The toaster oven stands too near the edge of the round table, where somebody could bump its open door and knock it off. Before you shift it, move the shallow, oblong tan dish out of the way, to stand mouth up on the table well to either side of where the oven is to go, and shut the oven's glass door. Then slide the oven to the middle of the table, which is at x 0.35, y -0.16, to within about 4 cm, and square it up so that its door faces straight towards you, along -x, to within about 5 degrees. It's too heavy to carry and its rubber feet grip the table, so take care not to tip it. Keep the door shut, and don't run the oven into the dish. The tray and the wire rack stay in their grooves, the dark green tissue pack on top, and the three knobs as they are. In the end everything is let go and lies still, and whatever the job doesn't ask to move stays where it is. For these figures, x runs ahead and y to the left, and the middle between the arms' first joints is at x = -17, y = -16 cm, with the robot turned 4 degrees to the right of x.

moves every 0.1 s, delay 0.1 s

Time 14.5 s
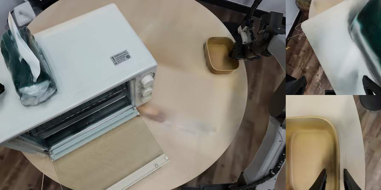C566 R600677374487591541599512505029 L411609300497589546600500505093

R496465480503494498500
R488456475509487497500
R476464474512481495500
R471477481515477495500
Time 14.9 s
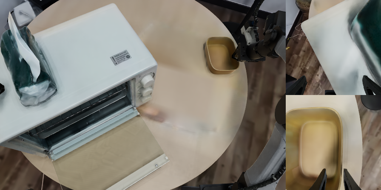C566 R599668366486590541599511510029 L411609300497589546600500505093

R469492488516475494500
R464501490516473494500
R463501492518473493500
R464496493520473493500
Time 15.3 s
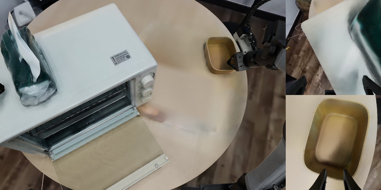C566 R589667357478585547593505535029 L411609300497589546600500505093

R466492494522474493500
R466491495522474493500
R466493493522474494509
R466494492522474494509
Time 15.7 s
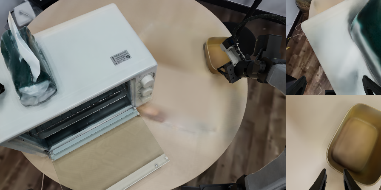C566 R580667352471579554584494554032 L411609300497589546600500505093

R466495489522474494511
R466494488523474494507
R465493487523474494510
R465492486523475494507
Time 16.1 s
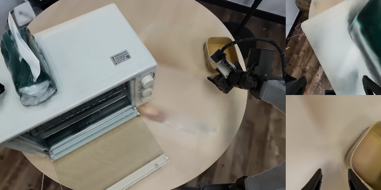C566 R570669344459571558566479572047 L411609300497589546600500505093

R464491485524475495510
R465491483524475495507
R465491482523475496511
R465491481523475496507
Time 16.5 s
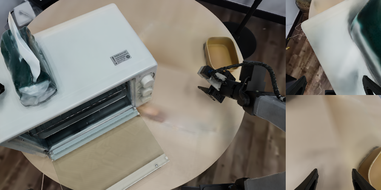C566 R560668337448562559547463580061 L411609300497589546600500505093

R465490480523475496510
R466491478523475496507
R466490477523475496511
R467491476523475496507
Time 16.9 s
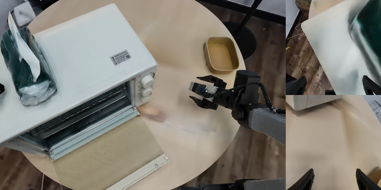C566 R552668330438554557529449581072 L411609300497589546600500505093

R468491475523475496510
R469492474522476497507
R470493473522476497511
R471493472522476497507
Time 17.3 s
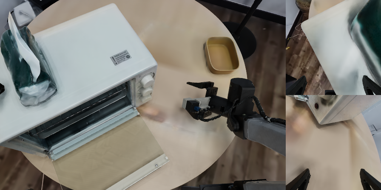C566 R542666321426546550507432573087 L411609300497589546600500505093

R472494472522476497505
R472494471522476498500
R473495469522476498500
R474496468522476499500
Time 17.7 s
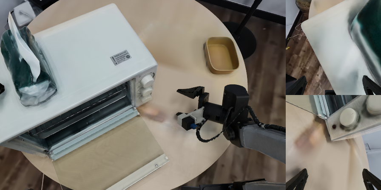C566 R534666312417539539490419558091 L411609300497589546600500505093

R475496466523477499500
R475497465523477500500
R476498465522479501500
R479497469520481501500
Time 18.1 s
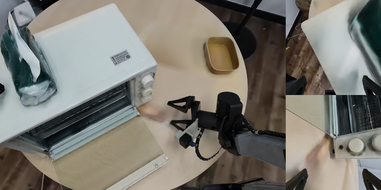C566 R527665302410533527478410538091 L411609300497589546600500505093

R482499473517484501500
R485501478513488501500
R488503481509491501500
R491506484506494501500
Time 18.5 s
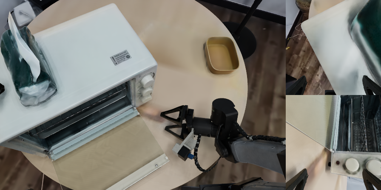C566 R522664295406529519475405520091 L411609300497589546600500505093

R492507487504495500500
R493507488503496500500
R494506489503497500500
R495508489502497500500
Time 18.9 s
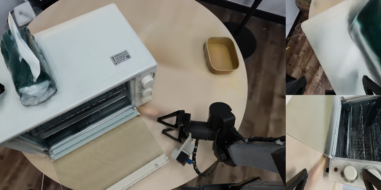C566 R520664292405527516476404515091 L411609300497589546600500505093

R495509489
R496508493
R498507496
R500507499
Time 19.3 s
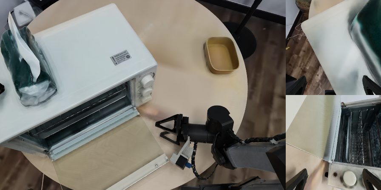C566 R518665289404525514476404512091 L411609300497589546600500505093

R500508499
R500508498
R500508498
R501507498
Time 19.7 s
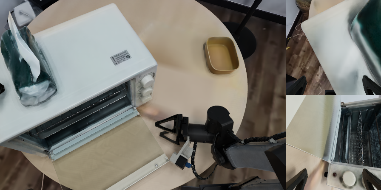C566 R518665289404526514476404512091 L411609300497589546600500505093

R501505499
R500502500
hold
hold
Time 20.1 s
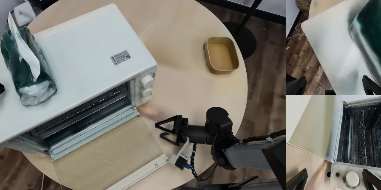C566 R518667289405527515475404514091 L411609300497589546600500505093

hold
hold
R493500490501495500500 L487500496502499495500
R485500481501492500500 L475501492503498490500
R481500473501489500500 L466503488505498485490
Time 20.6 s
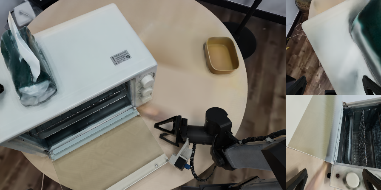C566 R516667286404527511474404513091 L406609298498588548600497509093

R481501472500488500500 L471506487507501482490
R484501476500490500500 L479512487508505479481
R486501479500491500500 L483516488510508477486
R491492488501495500500 L491523491511510476479
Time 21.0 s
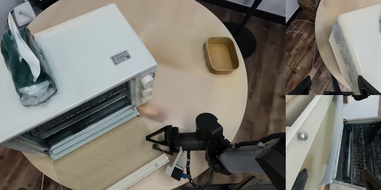C566 R511667278404527499473404509091 L394611293506585553597483516074

R496484496 L497527494512512475486
R499471502503501502500 L508531500512513475480
R498463504505502503500 L512532504511513477487
R495456506506501504500 L516531506510512479480
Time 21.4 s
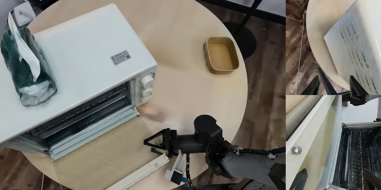C566 R511664276404529500471405509092 L390623289531576557590457508045

R491443508509499507500 L515528507509511482486
R489444507509497508500 L512518506508507486492
R485439511511498510500 L511519506507506487486
R482433515512500512500 L511521505507506486487
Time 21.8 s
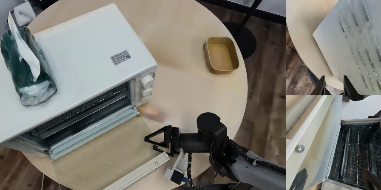C566 R511658277405533503468406510093 L393633291547568556583444499025

R481432515514499514500 L510519504506504486493
R476421521516502517500 L509522503505504485489
R476424519517501517500 L507511502505502489489
R478425518518500518500 L506504502505501492495
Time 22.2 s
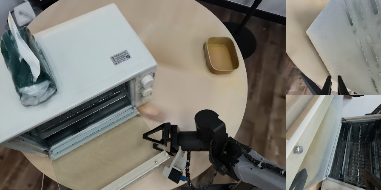C566 R509656279407536505465408514093 L395641291556562555576435494006

R481428516519499519500 L505497502504500494500
R482428515520498520500 L505495501504500495500
R482428515520498520500 L505495501503499494500
R482428515520498520500 L505495500502499494500
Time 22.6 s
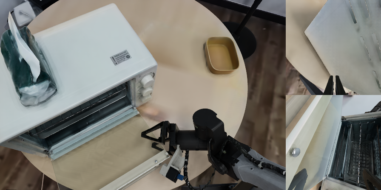C566 R509656279407537506464408515093 L395642291557561556576436492006

R482428515520498520500 L505496500501499494500
R482428515520498520500 L505498499500499495500
R482428515520498520500 L504499499500500496500
R482429515520498520500 L502500499
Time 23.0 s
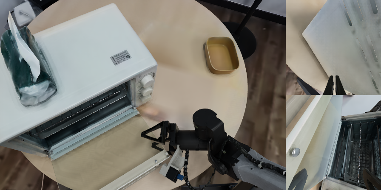C566 R509656279407537506464408516093 L396641292559557557574433491006

R482428514520498520500
R482428515520498520500
R482428514520497520500
R500500500500500500500 L500500500
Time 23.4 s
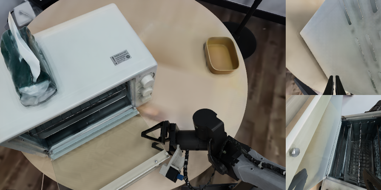C566 R509656279407537506464408516093 L396641291560556557572431491006

hold
hold
R499495501
R497491501502499503500
R497490501502499503500
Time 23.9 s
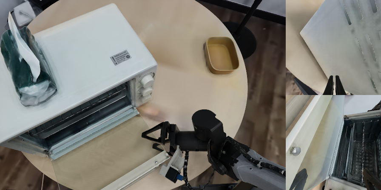C566 R510658279408539506463409518093 L396641291560556557572431491006

R497490501502499503500
R497483501505498505500 L503512500500502495494
R496477501507497507500 L507523500500503491494
R495470501509496509500 L510534501500505486500
R494464501510495511500 L512537502501506486500
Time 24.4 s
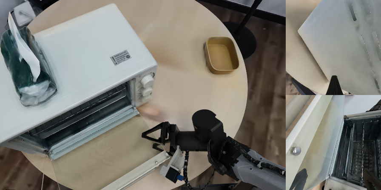C566 R510658279408539506463409517093 L398645291564553556568427491000

R493459502512494512500 L509535503504506487500
R492455502513493514500 L508534502505505487500
R490450502514491515500 L511531504506504489500
R488443503517490518500 L515529505505503491500
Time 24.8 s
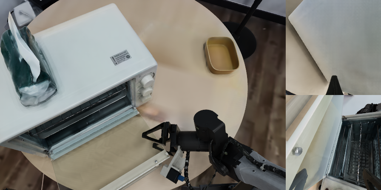C566 R510656279407537507464408514093 L400657291575541552554416489000

R485436505518491519500 L518520508505502495500
R482429507520493521500 L519515511504502498500
R482430507520493521500 L513509509503501499500
R483430508520493521500 L506505506
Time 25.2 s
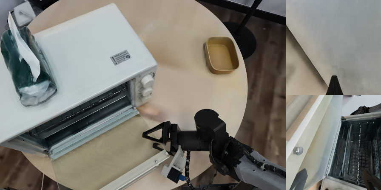C566 R510656279407537506465408516093 L406663293579534552548414483000

R483430508521493520500 L501502504
R480423512522495521500 L501502502
R480423512522495521500 L502502501
R480424511522495521500 L502502500
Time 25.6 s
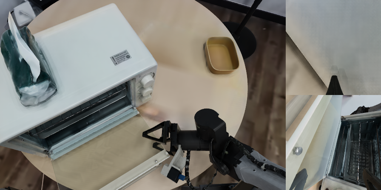C566 R510655279407537506465408517093 L406663293578534553549415482000

R481425511523494521500 L502502500
R481426510524494521500 L502501500
R481426510524494521500 L502501500
R481426510524494521500
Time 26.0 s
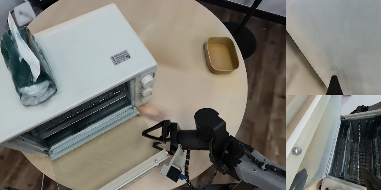C566 R510655279407537506465408518093 L406664294578533553548414484000

R481426510524494521500
R481426510524494521500
R481426510524494521500
R481426510524494521500
R481426510524494521500
R481426510524494521500
R481426510524494521500
R500500500500500500500
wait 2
R499498500
R497489502500498504500
R496481504500496507500
R494473506499493509500
R491465506498490512500
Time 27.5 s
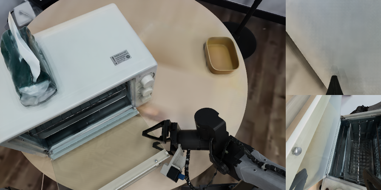C566 R510655279407537505465408519093 L407664294578533552547413484000

R490458507497488513500
R490453508497487514500
R491453508495486514500
R491453507495484515500
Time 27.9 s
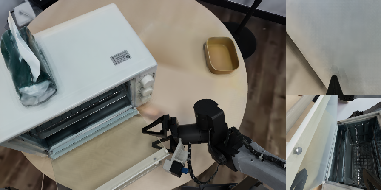C566 R509651280406532494467410528093 L407664294578533552547413484000

R492451508497483516500
R492449508500483517500
R491446509506485518500
R491444510510487519500
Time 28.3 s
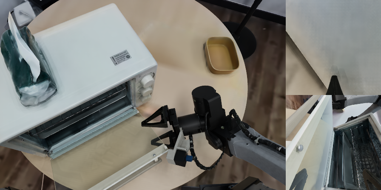C566 R508647282405526482469413539093 L407664294578533552547413484000

R490442512515490519500
R489441514518493519500
R488440517521496520500
R488439520522498520500
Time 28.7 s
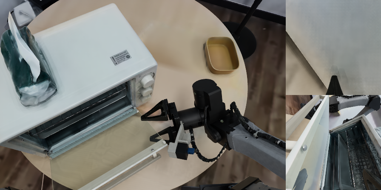C566 R508643284404521481473413541093 L407664294578533552547413484000

R487438523524502519500
R487439524524505518500
R485440527525510516500
R484441528525514515500
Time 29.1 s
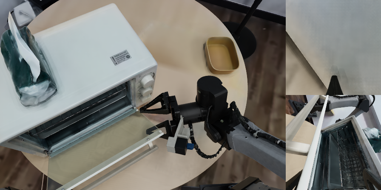C566 R505636288402514485481409538093 L407664294578533552547413484000

R482443530526518513500
R481443533526521512500
R481446536526524510500
R481447540525526509500
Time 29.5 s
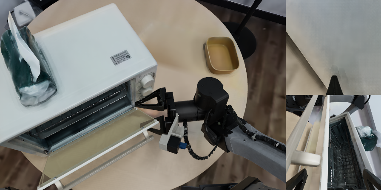C566 R501631291401512494487406533093 L407664294578533552547413484000

R481451542524527507500
R482455542523528505500
R484460541522527504500
R487466538520525503500
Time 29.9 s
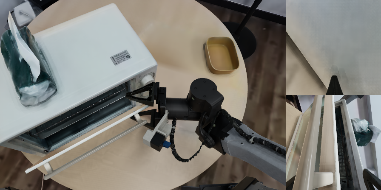C566 R495627296401512510491404525093 L407664294578533552547413484000

R492470534517520503500
R494474532515518503500
R494477531514516503500
R495481531513517502500
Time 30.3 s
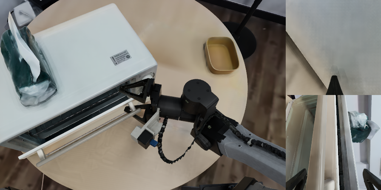C566 R491623300403511521493402519093 L407664294578533552547413484000

R497484529512515502500
R498486528511514501500
R498487529510514501500
R497488529510514501500
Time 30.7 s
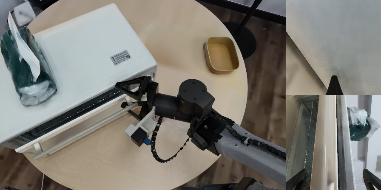C566 R489622302404511526493401515093 L407664294578533552547413484000

R499489527509513501500
R501489524508512501500
R502490522508510501500
R503491521508510501500
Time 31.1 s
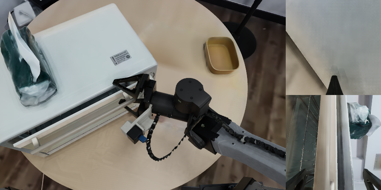C566 R488622304405510529493401514093 L407664294578533552547413484000

R503491520507510501500
R502492520507509501500
R503492518506509501500
R503494514505507500500
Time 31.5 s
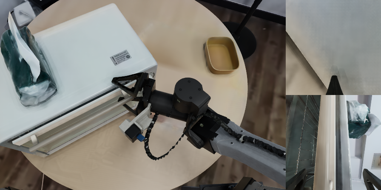C566 R487621305406509532494401511093 L407664294578533552547413484000

R504497510502505500500
R504497510503506500500
R504497510503505500500
R504497510502506500500
R504497510502506500500
R504497510502506500500
R504497510503505500500
R504497510503505500500
R504497509503505500500
R504497510502506500500
R507496502502503500500 L502500502
R511495494501500501500 L505500503
R522497487 L509498504500500498500
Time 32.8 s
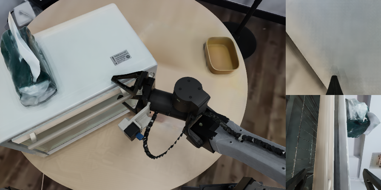C566 R487620306406508532495401510093 L407664294579533552547413484000

R532499479501499501500 L510496504500499496500
R526515468499496500500 L513492505500499494500
R512532458497492498500 L519488506499499491500
R495546458495491497500 L524485507498500488500
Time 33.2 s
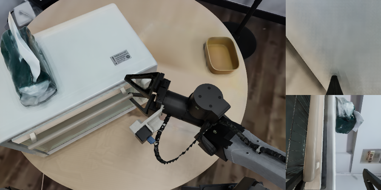C566 R495615303407500537501400501093 L408664294579532552546413484000

R485549458495490497500 L529482507497500486500
R479544462496491499491 L532480508496500484500
R478545467496492498491 L534478508496500482500
R477544469496494498476 L535477509496500482500
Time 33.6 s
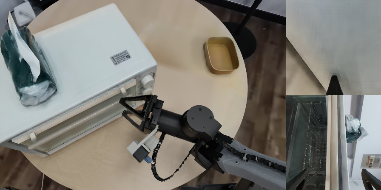C566 R490624293405499530501400500086 L408664294579532552546413484000

R478542469496495499480 L536476510495500481500
R478542474495497498471 L538475510495500480500
R479545479492500497481 L539474510495500479500
R479545488489503498472 L540474511495500480500
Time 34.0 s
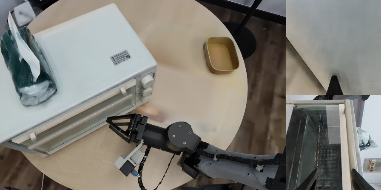C566 R480635285404498528502400500046 L408664294579532552546413484000

R477544494486504498481 L541474512496500480500
R475540498485505500472 L542475513496500480500
R473537499484504501481 L543475514496500480500
R472537497485503501480 L544475514497500480500
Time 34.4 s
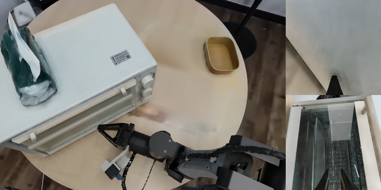C566 R471646285406499535504400508010 L408664294579532552546413484000

R471539496485502500489 L545475515497500481500
R472538497487500499500 L545475515498500482500
R500500500500500500500 L500500500500500500500
R500500500500500500500 L500500500500500500500
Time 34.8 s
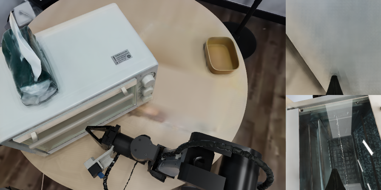C566 R462651287408498539508401514000 L409664294579531553544411486000

R504499496 L498499497
R499506494498497498500 L498499497
R501513493497496495500 L499499497
R501516492496496494500 L499498498
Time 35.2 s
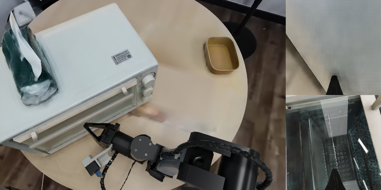C566 R462647288409492541514401510000 L409665293580530552543411485000

R500517491496496494500 L499498499
R500517491496496494500 L499498499
R501517492496496494500 L501496501500501501500
R502516494496496494500 L504493504
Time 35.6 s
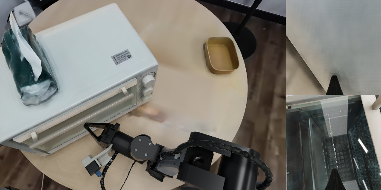C566 R462648288409493541512401510000 L409664293580530552543411485000

R501513495496497496500 L510490505500501499500
R500506496497498498500 L515486506500501495500
R500501497 L520483506499501493500
L524480507499501490500
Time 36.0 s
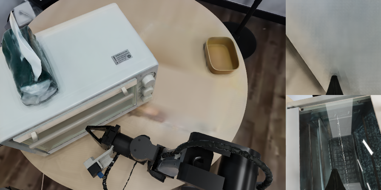C566 R463652287408499539507401514000 L409664293580530552543411485000

R500497500 L528478508498501488500
R500496500 L531475508498501485500
R500496500 L533474509497501484500
R500496500 L534473509497501483500
R500496500 L535473509497501483500
R500496500 L536472509497501483500
R500496500 L536472509496501482500
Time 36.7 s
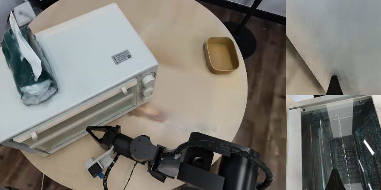C566 R463652287408499539507401515000 L409664293580530552543411485000

R500497500 L537471509496501482500
L537471510496501482500
L538470510496501481500
L538470511497501481500
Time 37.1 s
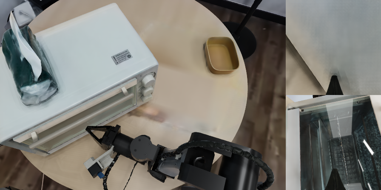C566 R463651287408498539508401514000 L409664293580530552543411485000

L539470511497501482500
L539471511497501482500
L539471511497501482500
L539470512497500482500
L539471512497500482500
L539471512497500482500
L539471513498500482500
